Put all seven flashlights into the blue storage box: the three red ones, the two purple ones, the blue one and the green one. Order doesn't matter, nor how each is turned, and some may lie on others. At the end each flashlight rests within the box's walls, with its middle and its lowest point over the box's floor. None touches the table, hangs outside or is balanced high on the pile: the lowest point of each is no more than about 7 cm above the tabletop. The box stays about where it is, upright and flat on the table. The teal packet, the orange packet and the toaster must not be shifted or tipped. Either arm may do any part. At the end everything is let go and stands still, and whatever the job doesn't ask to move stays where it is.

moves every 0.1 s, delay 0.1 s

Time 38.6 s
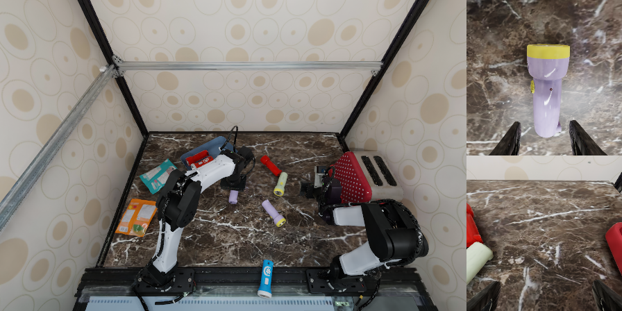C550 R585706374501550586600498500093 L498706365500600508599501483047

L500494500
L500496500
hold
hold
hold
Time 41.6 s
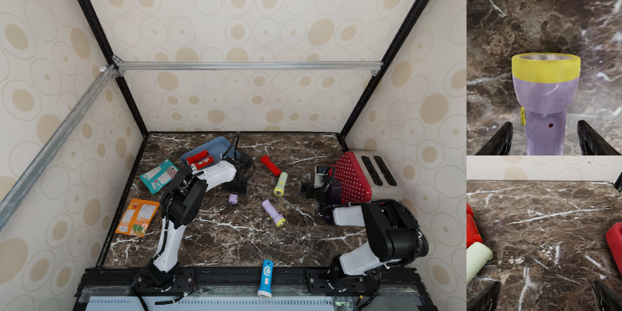C550 R585706374501550586600498500093 L499717367501600510598501482063

L500502500
hold
hold
hold
hold
L500500500499500500460
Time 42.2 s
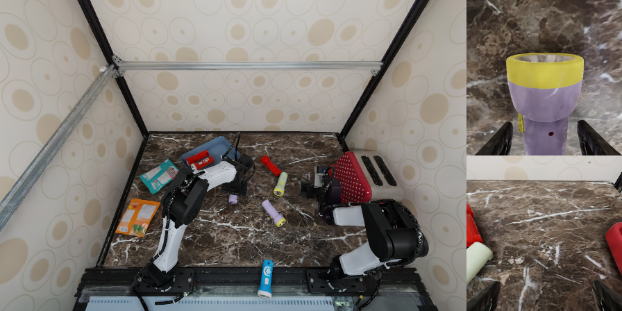C550 R585706374501550586600498500093 L499718367501600510598501481063

L500500500499500500460
L500500499499500500460
L501500500500500500465
L501500500500500500465
L501500501500500500465
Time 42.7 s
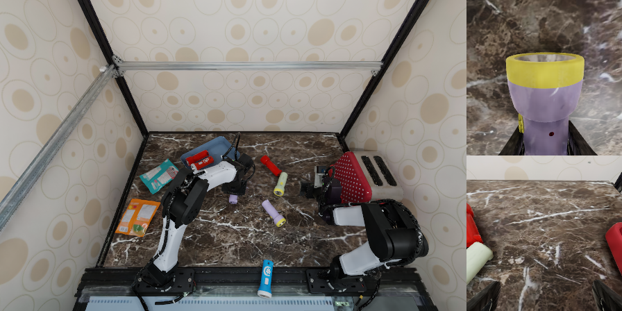C550 R585706374501550586600498500093 L499718367501600509598501481036

hold
hold
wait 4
L500484499500503500490
L499468498500505500490
L493452504499511500490
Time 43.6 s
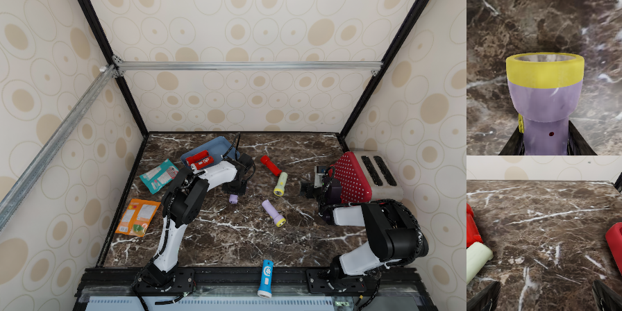C550 R585706374501550586600498500093 L500717367501600509598501480036

L488440510500517499490
L478442517501519499490
L469450519501519500490
L464461519501519500490
L464468520501520500490
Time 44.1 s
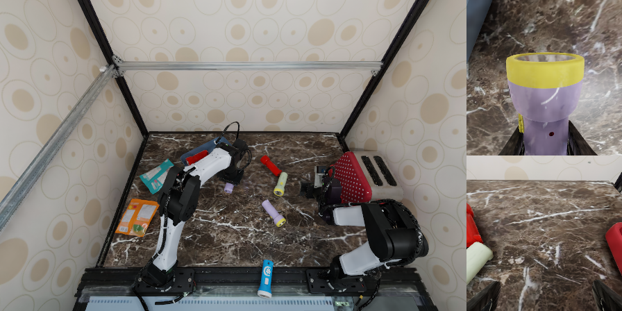C550 R585706374501550586600498500093 L494704374502600507593501464036

L465475522501521499490
L466481524501521499490
L467490525501521499490
L467497524500521500490
L468500523499521500490
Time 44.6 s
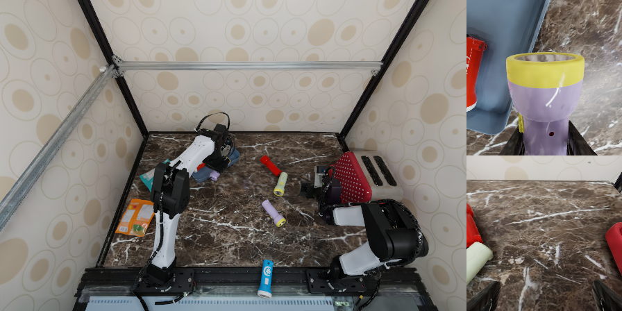C550 R585706374501550586600498500093 L480698385504600507584500445036

L469500524500522499490
L471504523501522498490
L472510521501521498490
L482518514501519498490
L491521508501517498490
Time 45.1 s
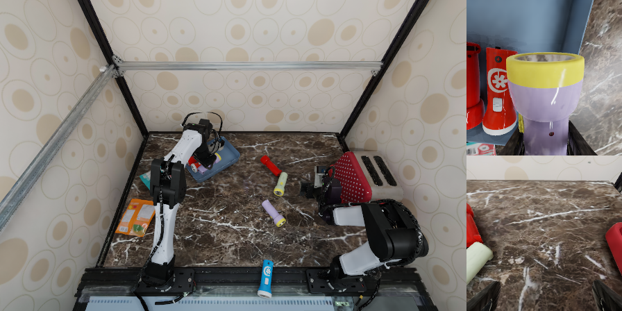C550 R585706374501550586600498500093 L466703395505600504570499428036

L499519505502514497490
L502512503502510497490
L503511503502506497490
L502511503502503498490
L502512502502501498490
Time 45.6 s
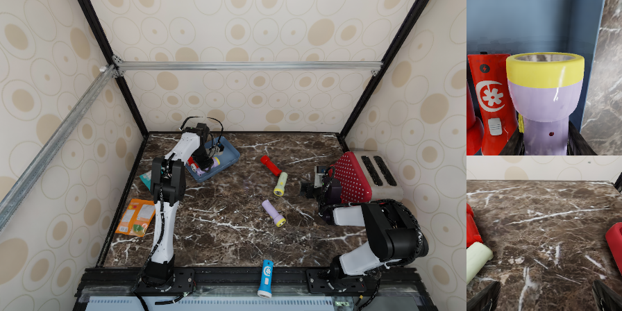C550 R585706374501550586600498500093 L465710396506600502560498420036

L501511502
L501510502
L501508502
L501508502
L501509501
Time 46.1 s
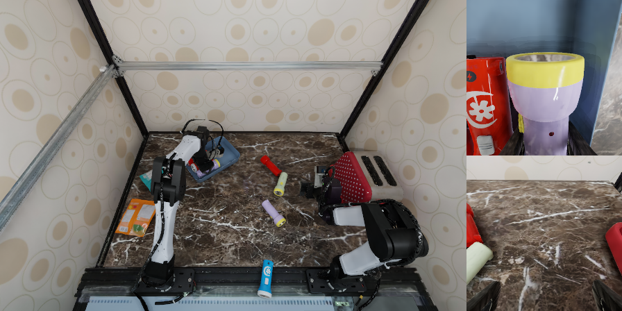C550 R585706374501550586600498500093 L465714396506600503559498419036

L501506501
L501503501
hold
hold
hold
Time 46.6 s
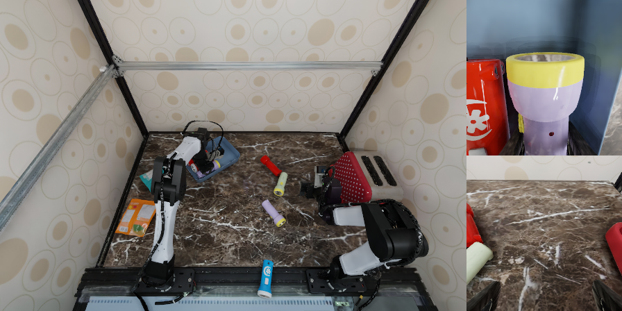C550 R585706374501550586600498500093 L465716396506600503559499419036

R500487500495500500500 L501499500501500498514
R500474500490501501500 L501499500501500498510
R501459502485501501500 L500499499500500498509
R502456501482502502500 L500497500
R502481493479502501500 L499496500
R503493489473502501500 L498481499
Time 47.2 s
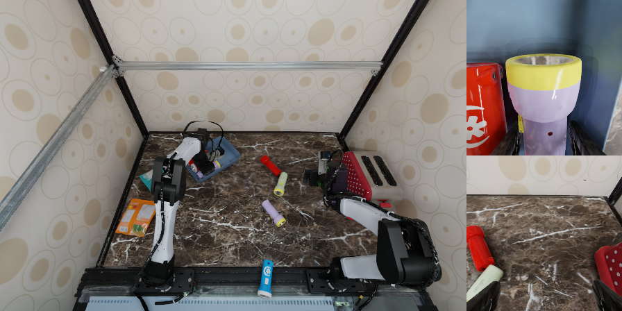C550 R585688379501553585600499500093 L465717396508600503559498419045

R506492490470502501500 L497466499
R509487501473502502500 L501452498502498499500
R512492506476502502500 L506441498504495498500
R510510500477502502500 L507447495504494498500
R510519502477501502500 L518453492503492497500
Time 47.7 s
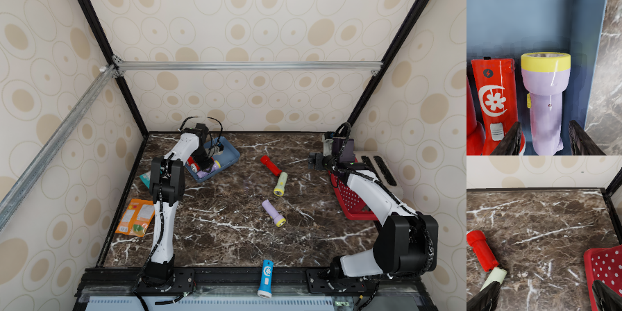C550 R588676383502571571600500497093 L465708396509599505560498420045

R511515509478501502500 L528461490503491496500
R509509509484501501500 L539469487503491496500
R505507501489500501500 L547473486504491495500
R501508490492499501500 L547477485504490495500
R500505491495499501500 L545482487504489495500
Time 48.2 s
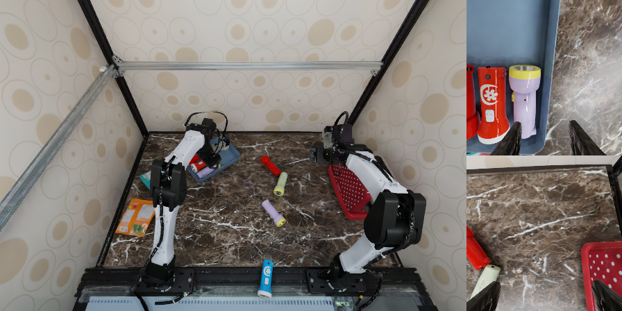C550 R592679388502583556600501495093 L476698392512599508566498425045

R500503495497499501500 L544485490504488495500
R501502496 L544487492505487495500
R501501497 L543488492506487495500
L543487492506487495500
L542486494507487495500
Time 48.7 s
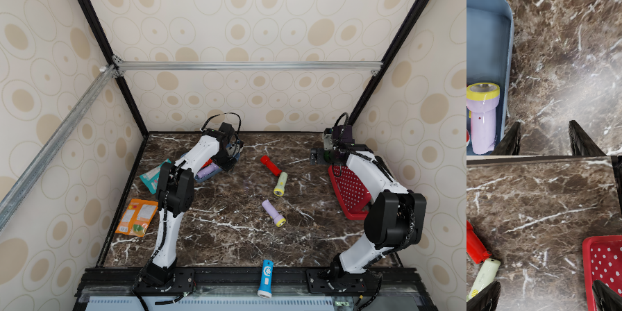C550 R592680386501585553600502495093 L493697386516598510573495432045

R500498501 L543485495508487495500
R500498501 L542486495508487495500
R500498502 L542485495507487495500
R500498502 L542485495507487494500
L542486496507487494500
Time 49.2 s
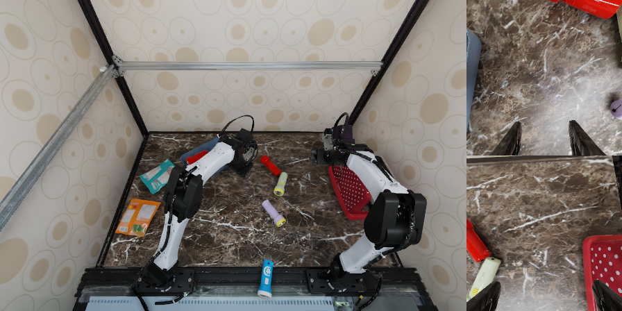C550 R591680385501585553600502496093 L511697380520597515579493439045

L544486498508487494500
L545487498508487494500
L547490500508487494500
L546496500506487494500
L545503499505487495500
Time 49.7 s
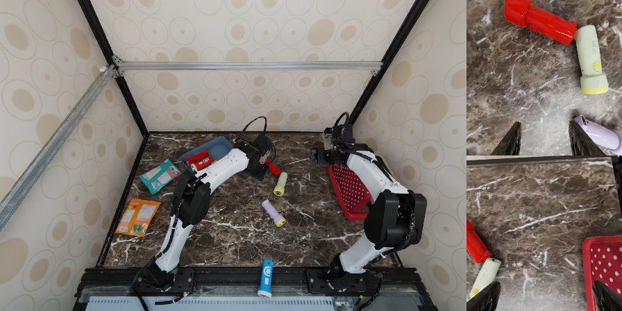C550 R592680386501584554600502496093 L528693375526594522584490446045

L543505498505487495500
L530502501505489496500
L528502502505489496500
L526502504505490496500
L528503505506490496500
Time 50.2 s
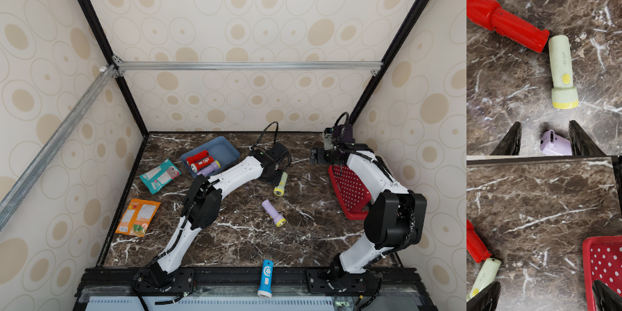C550 R592680386501584554600502496093 L541696371528593525587486453045

L521504506505492497500
L518506504505493497500
L515506505505494497500
L513506506505494497500
L511510504504494498500
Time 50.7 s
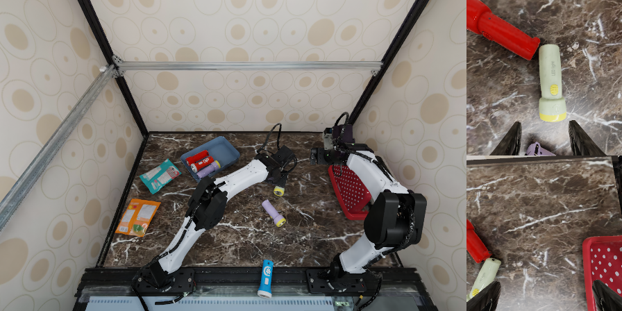C550 R592680386501584554600502496093 L546698371530591528589484458045

L510514502504495499500
L509516501503495500500
L509516502503495500500
L509513503503495500500
L507511503503496500500
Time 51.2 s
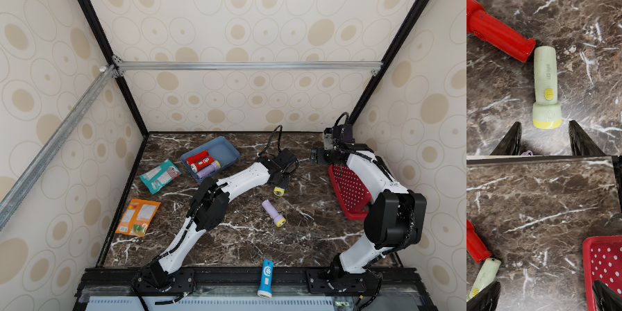C550 R592680386501585553600502496093 L549700371532590530590482460045

L505509503503496501500
L504508503503497501500
L503507502503497501500
L504507502503497501500
L503507502503497502500
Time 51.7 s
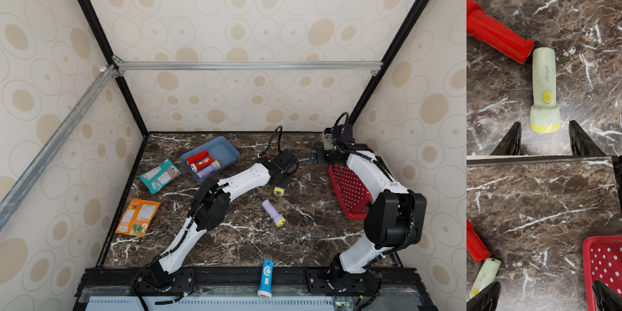C550 R592680386501585553600502496093 L550701371532590531590481461045

L503505502503498501500
L502504502
L501500503
L499499502
hold
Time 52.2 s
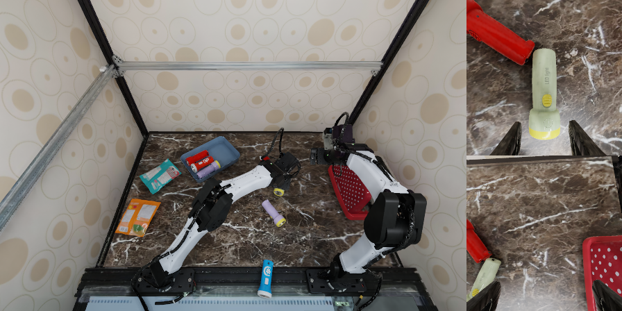C550 R592680386501585553600502496093 L551702371530589534591483463045

hold
hold
hold
hold
L505507507499500500518
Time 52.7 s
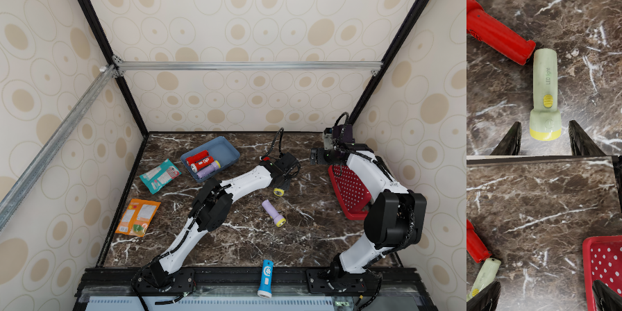C550 R592680386501585553600502496093 L551703371530589534591483463045

L510515515499501500518
L510514513500501500511
L508518510
L506516509
L508513512
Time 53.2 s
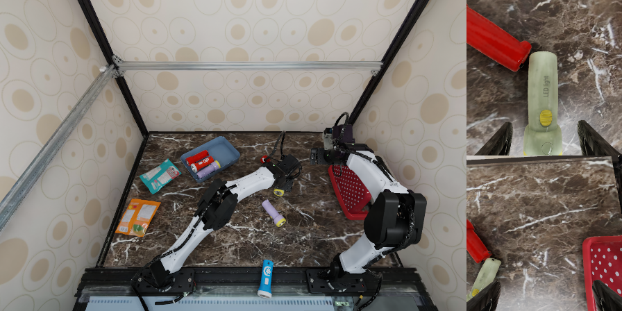C550 R592680386501584553600502496093 L554709374529590533591484463063

L506508511
L505506510
L506502511
L507501511501502498500
L506502511
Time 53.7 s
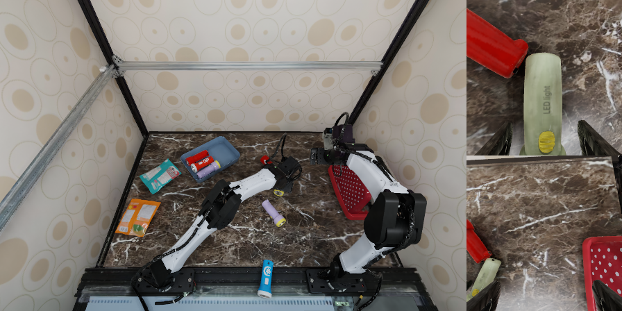C550 R592680386501584554600502496093 L556715375528590533592485463063

L505504509
L504505508
L504505507
L503503506
L502500506
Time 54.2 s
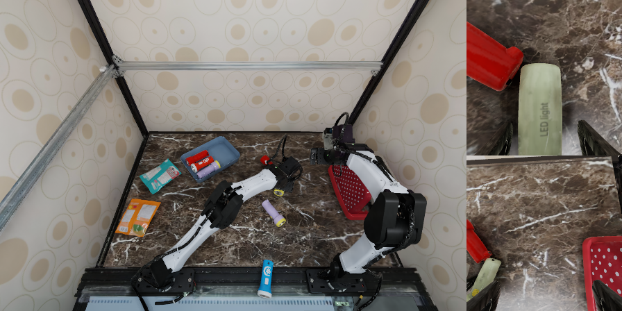C550 R592680386501584554600502496093 L558718377529590534591484463063

L501498505
L500497504
L500498503
L500499503
L499499502
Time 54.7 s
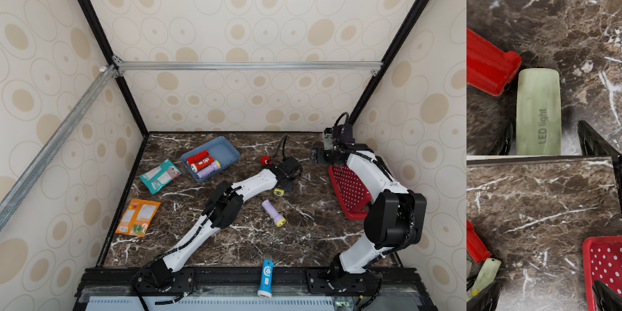C550 R592680386501584554600502496093 L558717378530589534591484462063

hold
hold
hold
hold
hold
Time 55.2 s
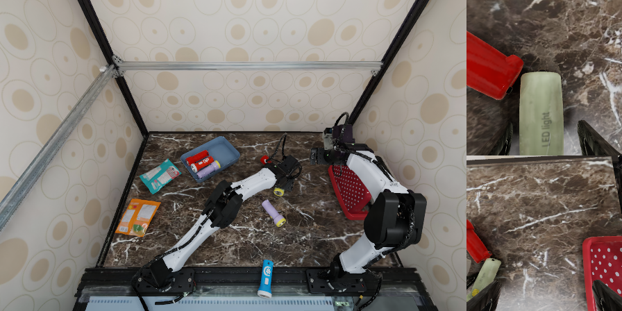C550 R592680386501584554600502496093 L558717379530589533591483461063

hold
L501500500500500500460
L500500500500500500460
L501500500500500500460
L500500500500500500465
L501500500500500500465
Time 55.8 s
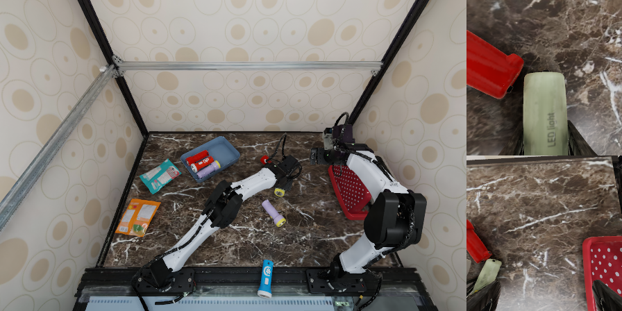C550 R592680386501584554600502496093 L558717379530590533591484461036

L501499500500500500465
hold
hold
hold
hold
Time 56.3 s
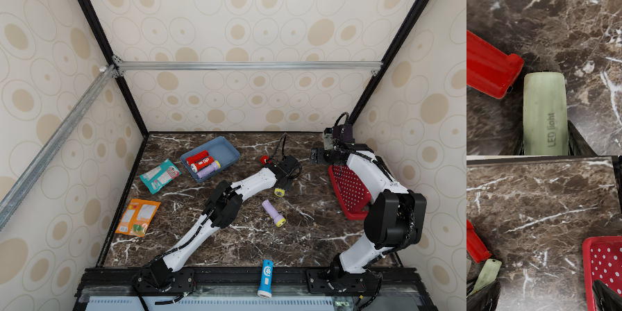C550 R592680386501584554600502496093 L558717379530590532591484461036

L502485495
L503471489
L500454487500495499490
L496440488500489498490
L486433492501485497490
L475430498501483496490
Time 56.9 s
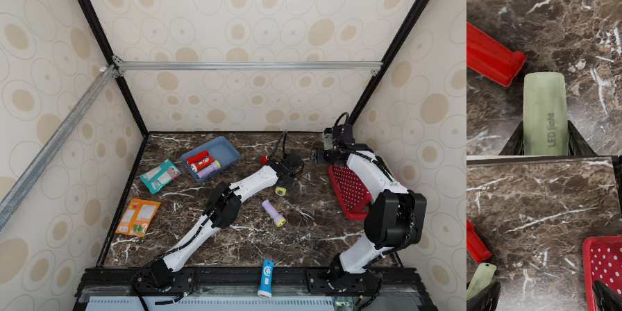C550 R592680386501584554600502496093 L557710377528591532592484465036

L464441506500483498490
L461447512501483498490
L457456522502483497490
L455462528502483497490
L456465530503483497490
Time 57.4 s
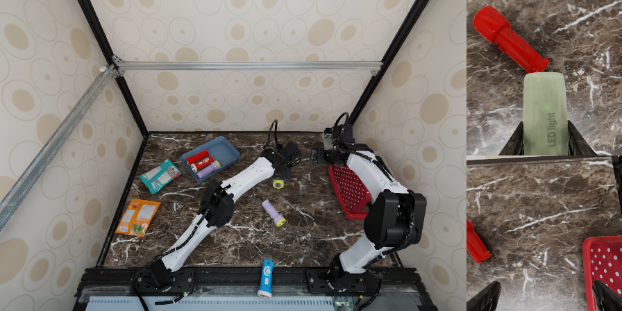C550 R592680386501584554600502496093 L548696380524591534596482481036

L459469529503484496490
L462471528503485496490
L463471528504485495490
L462472529504485495490
L462472530505485495490
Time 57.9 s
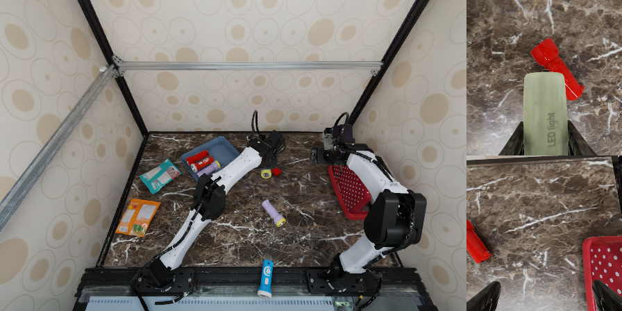C550 R592680386501584554600502496093 L534694392519591537598481498036

L461472529505485495490
L462473529506485495490
L462472528506485495490
L462472529507485495490
L461472528507485495490
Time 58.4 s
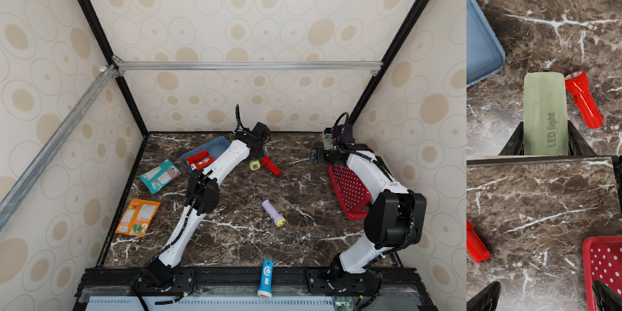C550 R592680386501584554600502496093 L520694403514591539597478515036

L461473529507485495490
L461474529508485495490
L461474529508485495490
L462477530509485495490
L462480529508485495490
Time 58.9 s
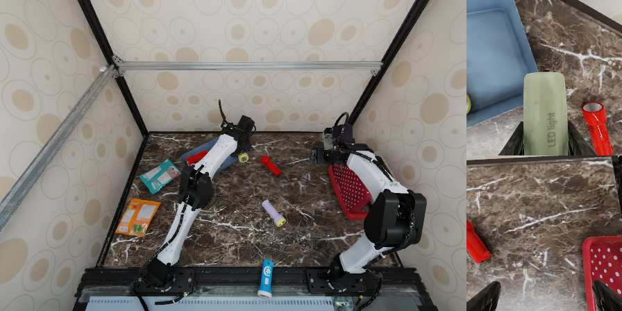C550 R592680386501584554600502496093 L506693414510590542592475530036

L464485530509485495490
L465491531508485495490
L468501531508485495490
L471511531507486496490
L478523530506486496490
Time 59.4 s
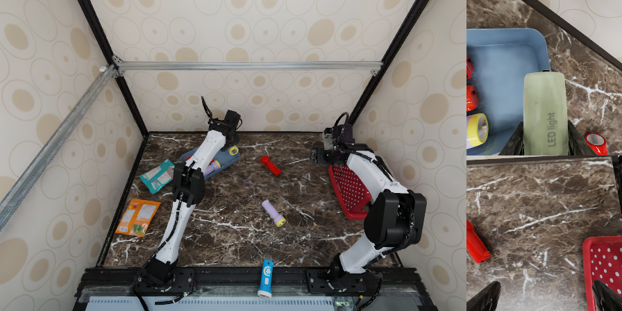C550 R592680386501584554600502496093 L493692424508587549585468543036

L483534528505486496490
L489537521504487497490
L494532515505489497490
L495525512505490498490
L496512511506492498490
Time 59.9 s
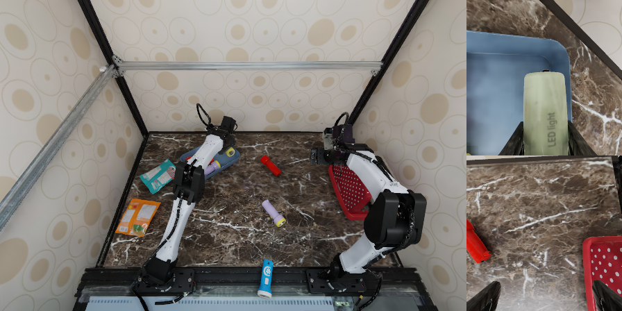C550 R592680386501584554600502496093 L488706431505586550578465552036

L497506512506494499490
L497507510505496499490
L497511508504496500490
L497513506503497500490
L496514505502497501490
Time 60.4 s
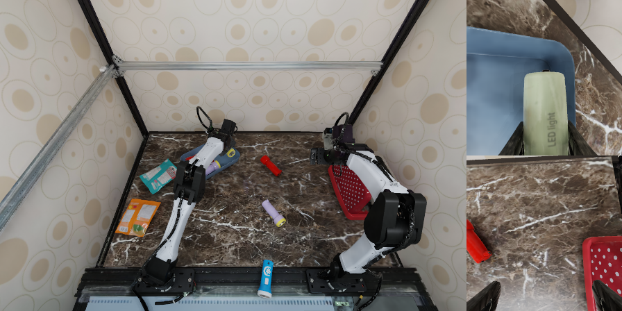C550 R592680386501584554600502496093 L489709434505584554575462553036

L496513505502497501490
L496512505502497501490
L496511505502497501490
L496507504502497501490
L496505503502497501490
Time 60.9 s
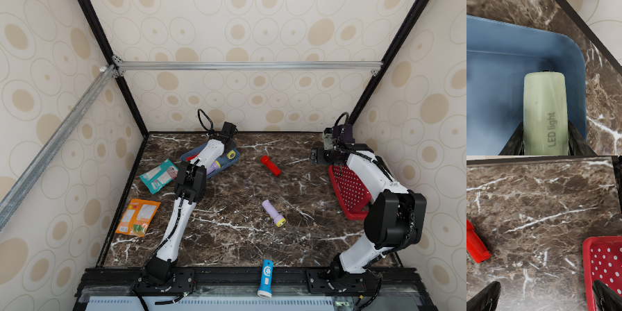C550 R592680386501584554600502496093 L489714434505584554575462553036

L496502503502497501490
L495501503502497501490
L495501503502497501490
L496501503502497501490
L496502502501497501490
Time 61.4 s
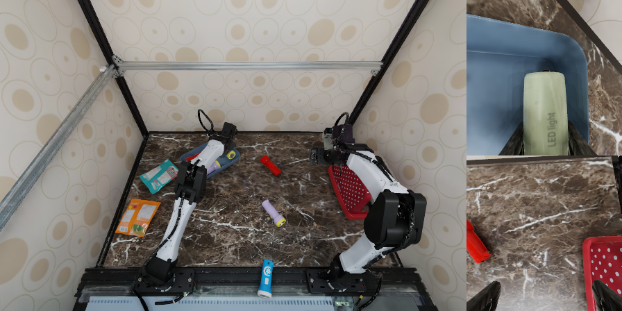C550 R592680386501584554600502496093 L489714435504584554575461554036

L497502501
L498503500
hold
hold
hold
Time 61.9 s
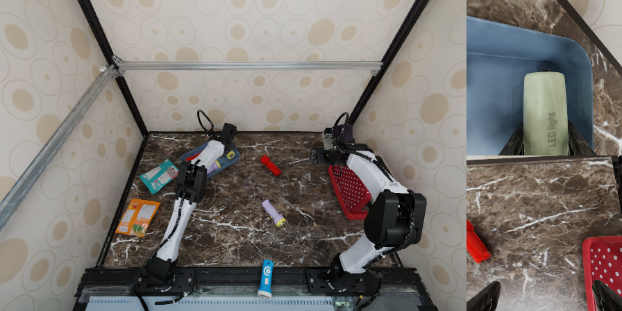C550 R592680386501584554600502496093 L488715435502584555574462555036

hold
L500499500500501499514
L500499500500501499510
L500499500500500499509
hold
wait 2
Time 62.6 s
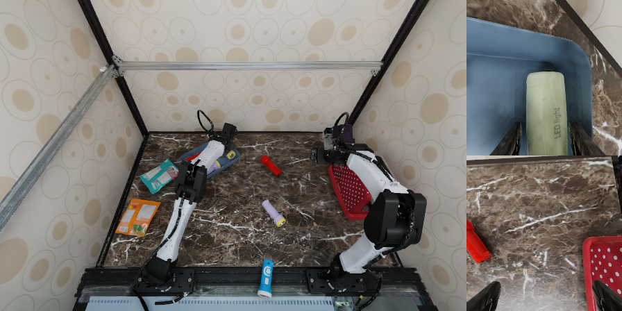C550 R592680386501584554600502496093 L488715435502583555574461555046

L498486492
L496473485
L496454479499501500500
L499436478499502501500
L508434476
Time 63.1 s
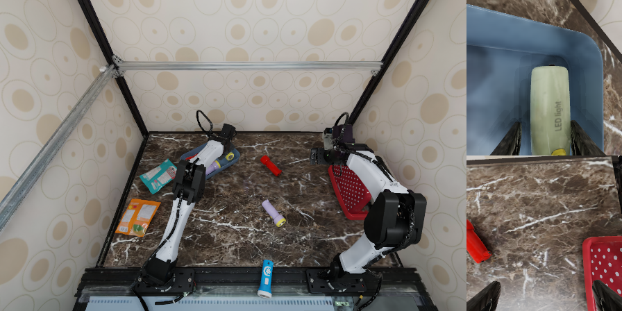C550 R592680386501584554600502496093 L486713431501585552574464556045

L516441471499502501500
L521456465498502502500
L526469459496502503500
L528478456496502503500
L525482456496501503500
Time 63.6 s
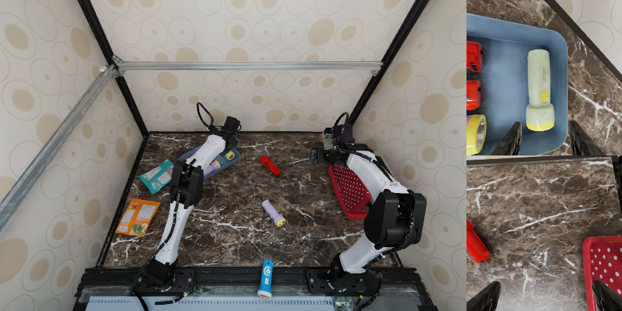C550 R592680386501584554600502496093 L491698422502586551576466555045

L521483457497500503500
L520482459498499503500
L520483459498499503500
L521483459499499503500
L521485458498500503500
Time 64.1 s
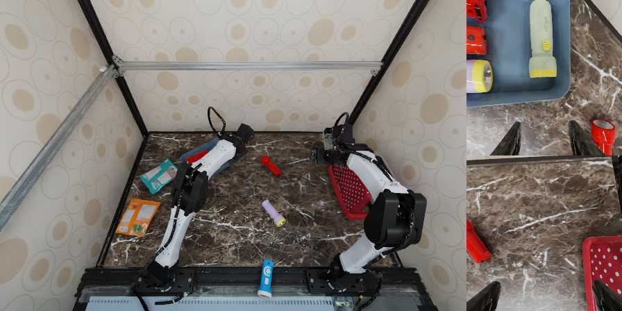C550 R592680386501584554600502496093 L501697406500589546578472555045

L520486458498500503500
L520485459498499503500
L519485458498499504500
L518486458498499504500
L517486457498499504500
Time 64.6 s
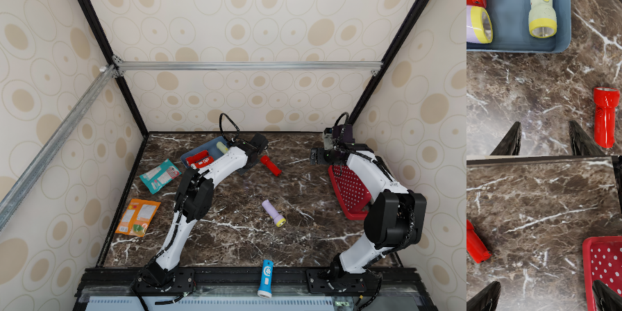C550 R592680386501584554600502496093 L511697392499591542580476555045

L516486457498499504500
L516486457498499504500
L516486457498499504500
L516485457498500503500
L516484458498500503500
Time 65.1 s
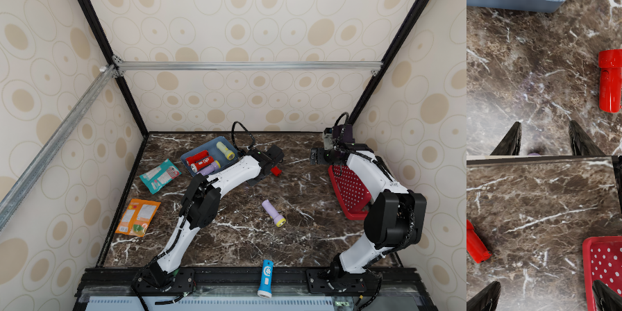C550 R592680386501584554600502496093 L521697376497592538582480554045

L517483459498499503500
L517483460498499503500
L517486460498499504500
L515495459497499506500
L514502458496500507500
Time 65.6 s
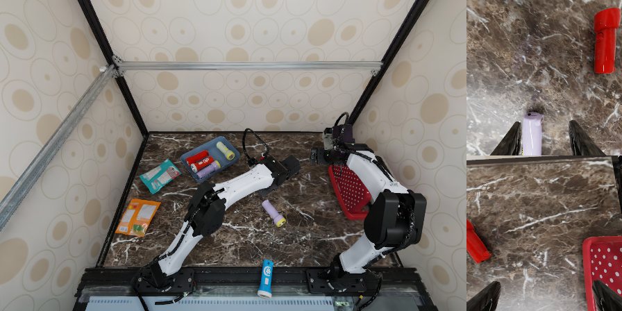C550 R592680386501584554600502496093 L531693362499593536582480554045

L513508458495500508500
L513509458495500508500
L506506470496499507500
L504508473496499506500
L502509474496499506500
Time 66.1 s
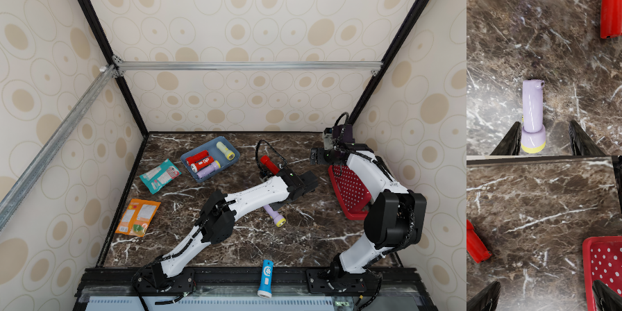C550 R592680386501584554600502496093 L540695348497594533584485553045

L504510474496500506500
L501508480497500506500
L500510480497501505500
L498510483497501505500
L497512486497500505500
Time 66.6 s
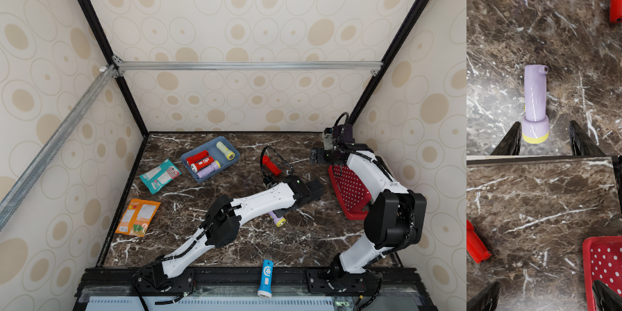C550 R592680386501584554600502496093 L542698343494595532583487554045

L498512487497501505500
L498514486496501505500
L499516486496501505500
L499516486496501505500
L499514487497501505500
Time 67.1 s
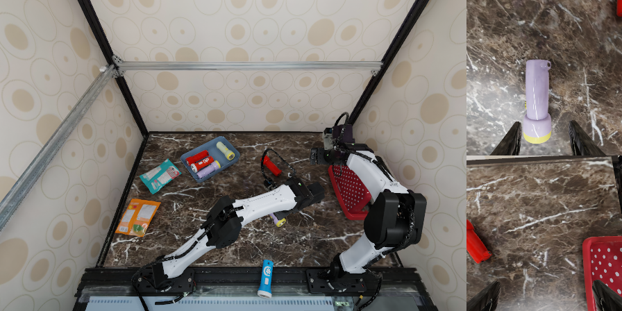C550 R592680386501584554600502496093 L543700342494595530583488554045

L498511488497501504500
L497508489498501504500
L496507490498501504500
L496505490498501504500
L496504490498502504500
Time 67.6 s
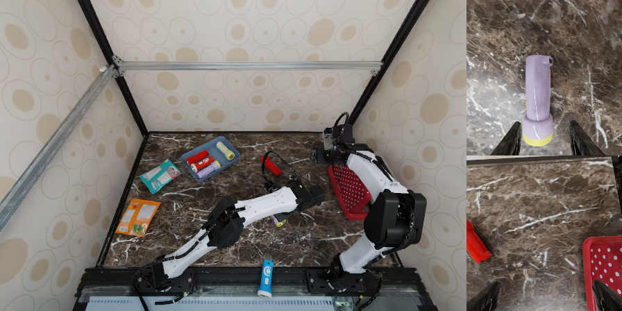C550 R592680386501584554600502496093 L543702341493595530583489554045

L496504492498501504500
L495504494498501504500
L494503497498500503500
L496502499
L498500500
